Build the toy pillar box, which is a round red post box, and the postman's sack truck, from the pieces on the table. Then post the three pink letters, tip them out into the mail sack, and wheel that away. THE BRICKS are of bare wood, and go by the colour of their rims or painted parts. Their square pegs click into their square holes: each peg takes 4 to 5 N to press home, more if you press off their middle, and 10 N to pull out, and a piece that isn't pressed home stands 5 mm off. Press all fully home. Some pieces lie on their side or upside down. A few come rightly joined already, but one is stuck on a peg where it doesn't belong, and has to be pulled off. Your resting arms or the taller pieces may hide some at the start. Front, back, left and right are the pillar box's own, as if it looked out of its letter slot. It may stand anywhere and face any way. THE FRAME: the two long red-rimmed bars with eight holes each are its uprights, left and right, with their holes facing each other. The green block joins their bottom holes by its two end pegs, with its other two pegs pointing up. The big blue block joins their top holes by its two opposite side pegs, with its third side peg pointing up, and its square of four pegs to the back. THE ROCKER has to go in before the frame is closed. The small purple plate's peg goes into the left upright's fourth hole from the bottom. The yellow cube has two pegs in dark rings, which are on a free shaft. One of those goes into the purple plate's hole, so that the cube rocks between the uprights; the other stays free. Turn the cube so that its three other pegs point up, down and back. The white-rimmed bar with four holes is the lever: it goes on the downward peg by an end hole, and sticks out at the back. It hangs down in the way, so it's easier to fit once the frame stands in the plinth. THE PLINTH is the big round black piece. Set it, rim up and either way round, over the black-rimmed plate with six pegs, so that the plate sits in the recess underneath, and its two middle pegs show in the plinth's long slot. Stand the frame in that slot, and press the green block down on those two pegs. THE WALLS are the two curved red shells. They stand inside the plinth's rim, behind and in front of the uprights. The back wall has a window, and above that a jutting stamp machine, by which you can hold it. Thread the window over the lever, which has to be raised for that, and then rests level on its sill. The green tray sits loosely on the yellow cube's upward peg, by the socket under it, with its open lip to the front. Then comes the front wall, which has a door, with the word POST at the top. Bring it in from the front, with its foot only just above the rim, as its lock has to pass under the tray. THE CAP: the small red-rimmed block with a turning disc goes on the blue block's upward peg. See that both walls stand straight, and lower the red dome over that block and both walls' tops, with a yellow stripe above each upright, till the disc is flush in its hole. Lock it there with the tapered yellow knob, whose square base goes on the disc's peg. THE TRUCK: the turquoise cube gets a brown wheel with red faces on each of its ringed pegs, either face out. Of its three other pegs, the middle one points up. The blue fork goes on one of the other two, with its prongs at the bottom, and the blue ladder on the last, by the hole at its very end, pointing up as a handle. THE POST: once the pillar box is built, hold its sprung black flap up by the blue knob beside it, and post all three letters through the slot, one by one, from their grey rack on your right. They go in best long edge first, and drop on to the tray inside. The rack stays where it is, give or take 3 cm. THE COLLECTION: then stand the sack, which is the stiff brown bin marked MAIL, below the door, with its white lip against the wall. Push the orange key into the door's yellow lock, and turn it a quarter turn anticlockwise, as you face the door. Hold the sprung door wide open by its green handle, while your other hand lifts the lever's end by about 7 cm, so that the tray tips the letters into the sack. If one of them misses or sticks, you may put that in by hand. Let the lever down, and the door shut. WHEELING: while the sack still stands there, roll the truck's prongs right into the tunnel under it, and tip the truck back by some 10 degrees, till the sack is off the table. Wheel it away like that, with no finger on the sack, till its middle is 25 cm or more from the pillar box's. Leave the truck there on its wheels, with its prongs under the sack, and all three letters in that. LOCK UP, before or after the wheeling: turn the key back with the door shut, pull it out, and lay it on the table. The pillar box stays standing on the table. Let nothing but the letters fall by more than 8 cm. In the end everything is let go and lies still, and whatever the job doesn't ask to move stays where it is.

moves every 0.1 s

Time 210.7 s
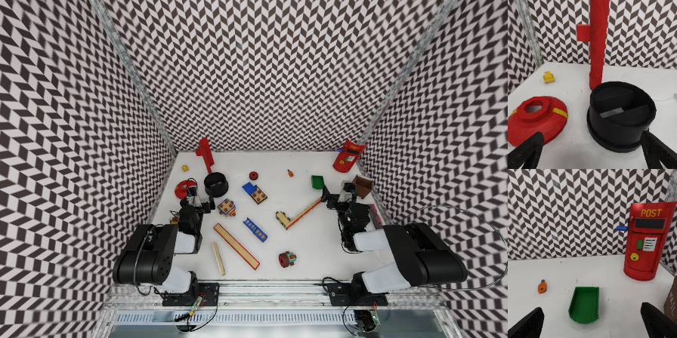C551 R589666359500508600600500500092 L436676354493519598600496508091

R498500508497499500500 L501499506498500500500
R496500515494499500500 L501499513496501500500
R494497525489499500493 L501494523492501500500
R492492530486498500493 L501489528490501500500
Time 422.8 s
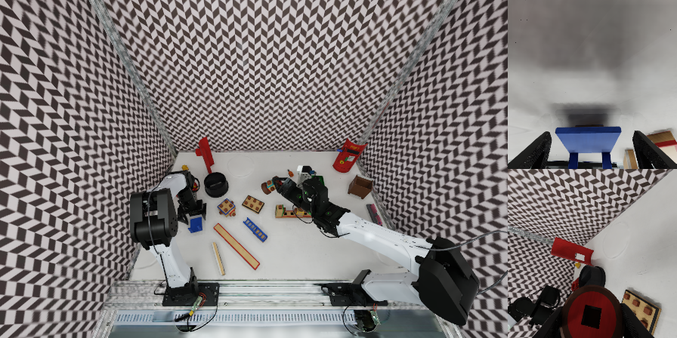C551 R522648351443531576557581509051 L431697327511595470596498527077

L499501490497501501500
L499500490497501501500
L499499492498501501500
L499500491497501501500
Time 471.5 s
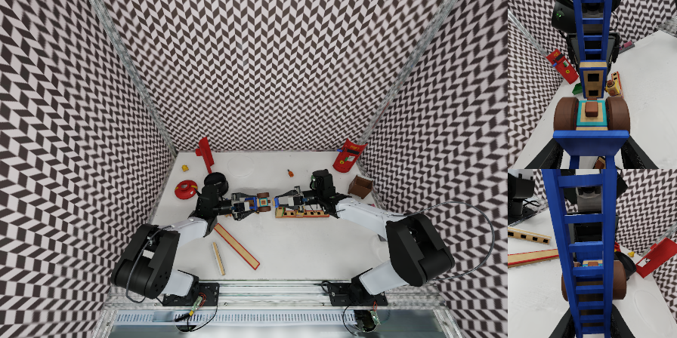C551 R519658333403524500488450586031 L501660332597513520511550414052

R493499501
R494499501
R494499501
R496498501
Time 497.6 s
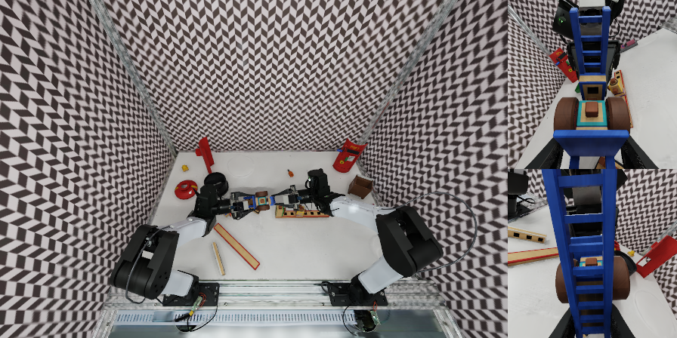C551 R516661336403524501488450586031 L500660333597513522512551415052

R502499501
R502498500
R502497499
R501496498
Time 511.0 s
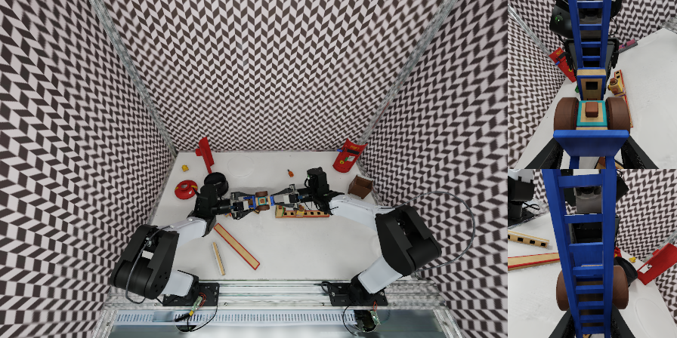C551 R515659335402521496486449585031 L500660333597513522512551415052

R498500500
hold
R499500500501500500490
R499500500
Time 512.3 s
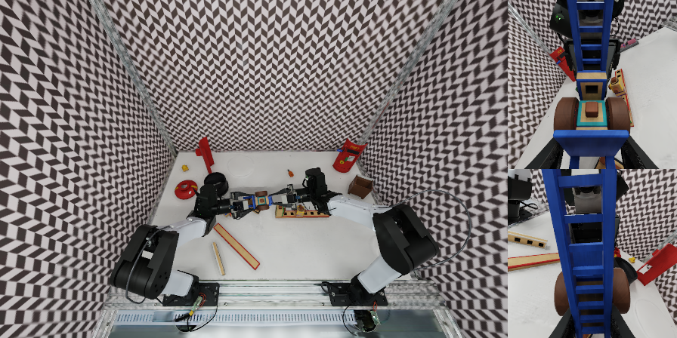C551 R513659336402521497486449585031 L500660333597513523513551415052

R492501493 L507494493502505499490
R492501491499497500490 L509492491503506498490
R490502489500496500490 L510490489504507498490
R489502489500496500490 L511489489504508498490
R488502487499495500490 L512487487505509497490
R487503486499495500490 L514486485506510497490
R486503485499494500490 L515485485506510497490
R486503485499494500490 L514485485506510497490
R486503485499495500490 L514485485506510497490
R486503485499495500490 L514485485506510497490
R486503485499494500490 L514485485506510497490
R486503485499494500490 L514485485506510497490
R486503485499495500490 L514485485506510497490
R486503485499495500490 L514485485506510497490
R486503485499494500490 L514485485506510497490
R487503484499494500490 L514484486507509497490
R487504483498494500490 L513484488507509497490
R488504482498493500490 L512483490507508497490
R488505482497493500490 L511482491508507497490
R488505482498493500490 L511482491508507497490
R488505482498493500490 L511483491507507497490
R488505482497493500490 L511483491507507497490
R488505482498493500490 L511483491507507497490
R488505482497493500490 L511483491508507497490
R488505482497493500490 L511483491507507497490
R488505482497493500490 L511483491507507497490
R488505482498493500490 L511483491507507497490
R488504481498493500490 L511483491507507497490
R488504481498492501490 L511483491507507497490
R488503480498492501490 L511483491507507497490
R488502479498492501490 L511483491507507497490
R488502479498492501490 L511483491507507497490
R488502479498492501490 L511483491507507497490
R488502479498492501490 L511483491507507497490
R488502479498492501490 L511483491507507497490
R488502479498492501490 L511484491507507497490
R488502479498492501490 L511483491507507497490
R488502479498492501490 L511483491507507497490
R488502479498492501490 L511483491507507497490
R488503478497491501490 L511482491508507497490
R487505477497491501490 L511480492509507497490
R487506476496491501490 L511478492510507496490
R487507475495490500490 L512476492510508496490
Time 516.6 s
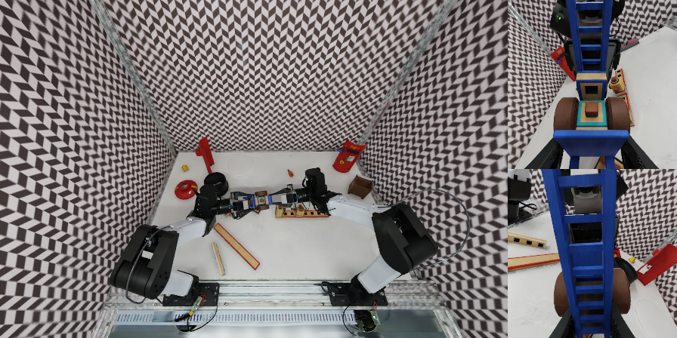C551 R513659336402521497487449585031 L499660333596513523513551415052

R487507475495490500490 L512476492510508496490
R487507475495491500490 L512477492510508496490
R487507475495491500490 L512477492510508496490
R487507475495491500490 L512476492510508496490
R487507475495491500490 L512476492510508496490
R487507475495491500490 L512476492510508496490
R487507475495491500490 L512477492510508496490
R487507475495491500490 L512477492510508496490
R487507474495490500490 L512476491511508496490
R487507474495490500490 L513475490511509496490
R486507473495490500490 L513474490512509496490
R486507473495490500490 L514473489512510495490
R486507473495490500490 L514473489512510495490
R486507473495490500490 L514473489512509495490
R486507473495490500490 L514473489512509495490
R486507473495490500490 L514473489512510495490
R486507473495490500490 L514473489512509495490
R486507473495490500490 L514473489512509495490
R486507473495490500490 L513473489512509495490
R486507473495490500490 L514473489512509495490
R489505481497493500490 L512481490508508497490
R491503487498495500490 L510487491506507498490
R492502492499497500490 L509491491504506498490
R495501495500498500490 L506493494503504499490
R497501497 L504495496502503499490
R498500498500499500490 L502497498501502499490
R499500500 L501498499501501500490
R501500501500500500490 L500499500500500500490
R503499502500501500490 L498501502499499500490
R504499504 L496503503499498501490
R504499504 L497503503
R504499503 L498503501
R503499502 L498503501
R503499502 L498503501
R503499502 L498503501
R503499502 L498503501
R503499502 L498503501
R502499502 L498503501
R501498501 L499502501
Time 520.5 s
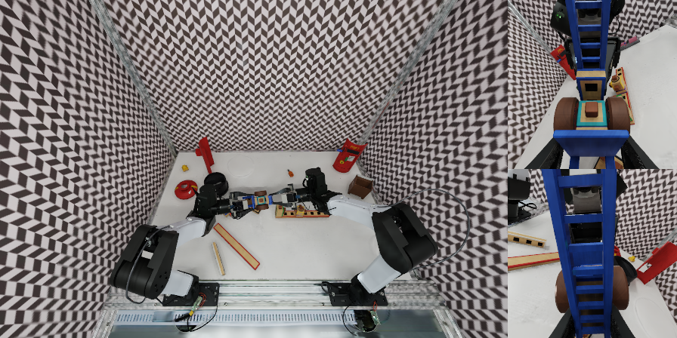C551 R514660336402521497487450585031 L499661334596514524514551415052

R500498500
R500498500
R500498500
R500498500
R500498500
R500498500
R500498500
R500498500
R500498500
R500498500
R500498500
R500498500
R500498500
R500498500
R500498500
R500498500
R500498500
R493500497501498501490 L502499498500501500490
R487501495500496502490 L504498496501502500490
R488501496500496502490 L504498496
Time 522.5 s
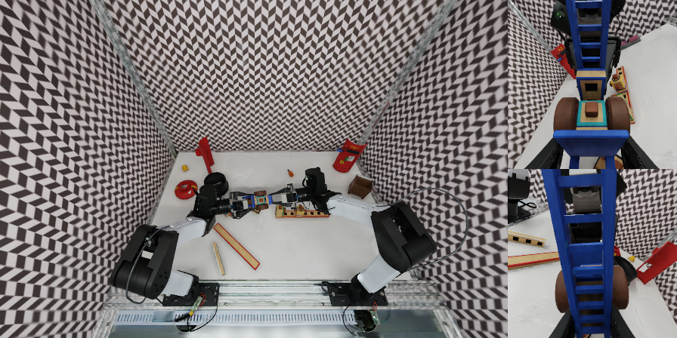C551 R513660337402521497487449585031 L499661334596514525514551415052

R488501493500495502490 L506495494502504499490
R488500490500495501490 L508492492504506498490
R489499490500496501490 L508491492504506498490
R488500488499495501490 L510489490505507498490
R486500486499495501490 L511488488505508497490
R485501485499494501490 L512486487506509497490
R484501484499494501490 L514485486506510497490
R482502482499493501490 L516483484507511496490
R481502481499492501490 L517481483508512496490
R482502481499493501490 L516482483508512496490
R482502481499493501490 L516482483508512496490
R482502481499493501490 L516482483508512496490
R482502481499493501490 L517482483508512496490
R482502481499493501490 L516482483508512496490
R482502481499493501490 L516482483508512496490
R482502481499493501490 L516482483508512496490
R482502481499493501490 L516482483508512496490
R482504479498492500490 L516479484509512496490
R482507478497492500490 L516476486510511496490
R482507477496492500490 L516475486511511495490
R482510475495491499490 L516472487512511495490
R482512474494491499490 L516469488514511495490
R482513473494491499490 L516468489514510495490
R482513473494491499490 L516468489514510495490
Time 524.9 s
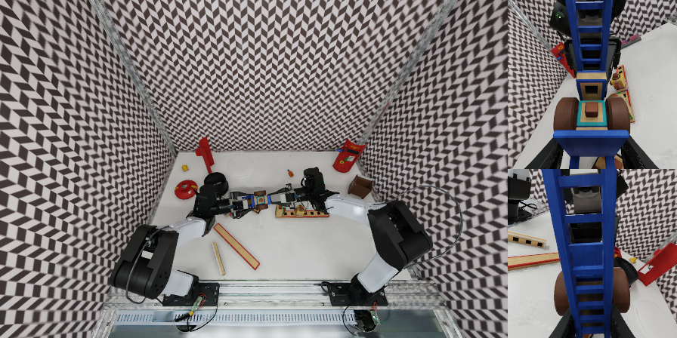C551 R512661337402520496486450585031 L499661334596515525514551415052

R482512473494491499490 L516468489514510495490
R482512473494491499490 L516468489514510495490
R482512473494491499490 L516468489514510494490
R482512473494491499490 L516468489514510494490
R482512474494491499490 L516468489514510495490
R482512473494491499490 L516468489514510495490
R482512473494491499490 L516468489514510494490
R482512474494491499490 L516468489515510494490
R482512474494491499490 L516467489515510494490
R482512473494491499490 L516467489515511494490
R482512473494491499490 L516465488516511494490
R482513472493491499490 L517464488516511494490
R482513472493491498490 L517463487517512494490
R482513472493491498490 L517463487517512494490
R482513472493491498490 L517463487517512494490
R482513472493491498490 L517463487517512494490
R482513472493491498490 L517463487516512494490
R482513472493491498490 L517463487516512494490
R482513472493491498490 L517463487516512494490
R482513472493491498490 L517463487517512494490
R482513472493491499490 L517463487517512494490
R482513472493491499490 L517463486517512493490
R482513472493491499490 L518462485517513493490
R482513472493491498490 L518462484517514493490
R482514472493491498490 L519461482517515493490
R482514472493491498490 L519461482517515493490
R482514472493491498490 L519461482517515493490
R482514472493491498490 L519461482517515493490
R482514472493491498490 L519461482517515493490
R482513473493491498490 L519461482517515493490
R482514472493491498490 L519461482517515493490
R482514472493491498490 L519461482517515493490
R482514473493491498490 L519461482517514493490
R481513472493491499490 L519461482518515493490
R481513471493490499490 L519460482518515493490
R481513470493490499490 L520460481518515493490
R481513470493490499490 L520459481518516492490
R481513470493490499490 L520459481518516492490
R481513470493490499490 L520459481518516493490
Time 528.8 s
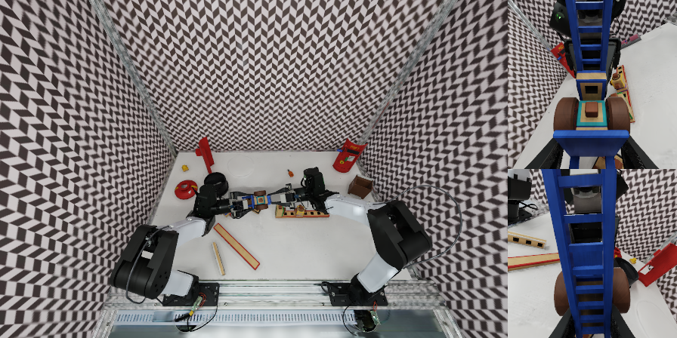C551 R512660337402520495486449585031 L499661334596515525514551415052

R481513470493490499490 L520459481518516493490
R481514470493490498490 L519460481518515493490
R481514471493490498490 L519460481518515493490
R481514471493490498490 L519460481518515493490
R481514471493490498490 L519460481518515493490
R481514471493490498490 L519460481518515493490
R486508481496493499490 L514475486511511495490
R491502491499497500490 L509490491504506498490
R495501496500498500490 L505494495503504499490
R500501500500500500490 L500497499502501500490
R502500502 L498500501500499500490
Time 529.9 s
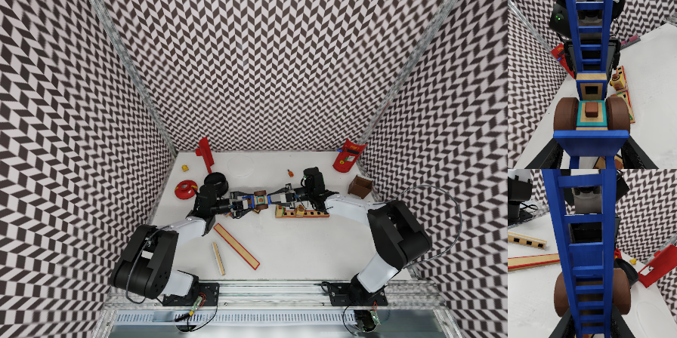C551 R512660337402519495485449585031 L499661334596514524514551415052

R504500504500502500490 L495503503499497501490
R503500503 L497503502
L499502500
L499502500
L499502500
hold
L499502500
L499502500
hold
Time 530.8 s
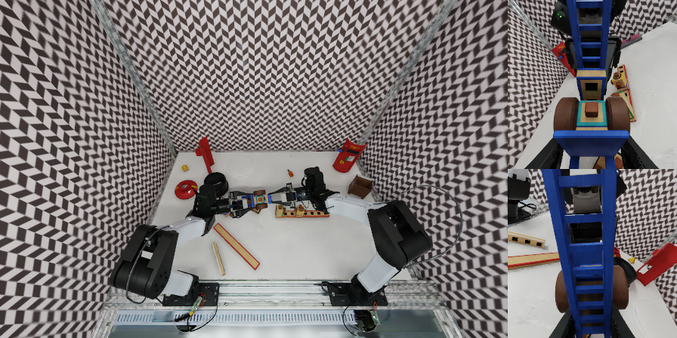C551 R513660338402520496486449585031 L498661335596515526515551415052

hold
hold
L500502499
L500501498
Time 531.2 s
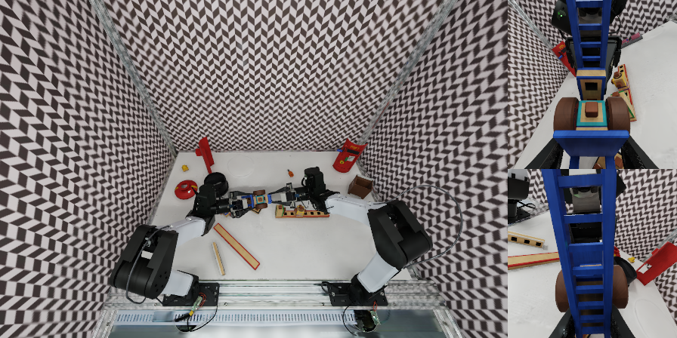C551 R513660338402520496487449585031 L498661335595515526515551415052

hold
hold
hold
L500501499
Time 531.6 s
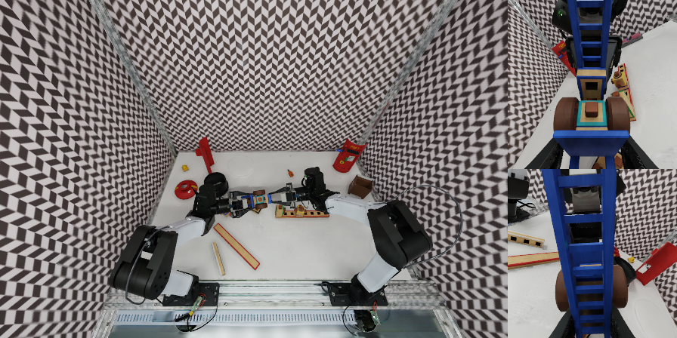C551 R513660338402520497487449585031 L498661335595515526515551415052

L500501499
hold
L502498499
R501503499 L502491501505502498490
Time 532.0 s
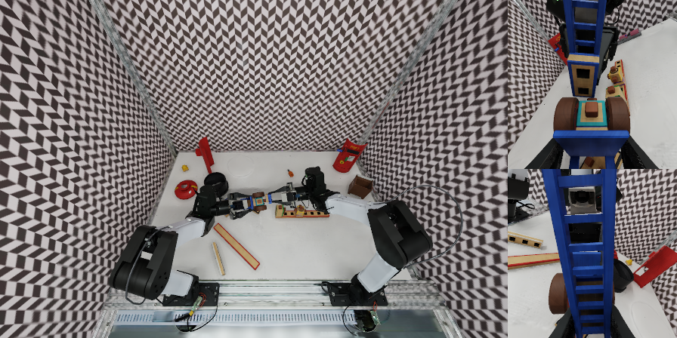C551 R513659338402518497487447584031 L497665334595519527515546413052

R501504499497500498490 L502489501506502497490
R501504499497500498490 L503489501507502497490
R501503499497500499490 L503488501507502497490
R500503499 L503487502507502497490
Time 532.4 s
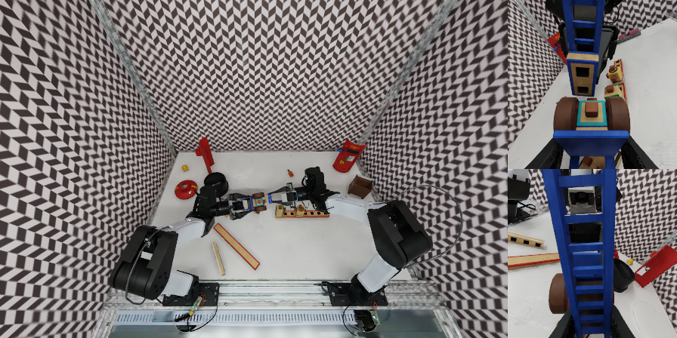C551 R513660338402518496487448584031 L497665334594519527515545412052

R500502500 L503487502507502497490
R500503500 L503487502507502497490
R500502500 L503486502507502497490
R500501500499500500490 L503487502507502497490
R500502500 L503487502507502497490
R500504500498499500490 L503487502507502497490
R500507500497499500490 L503487502507502497490
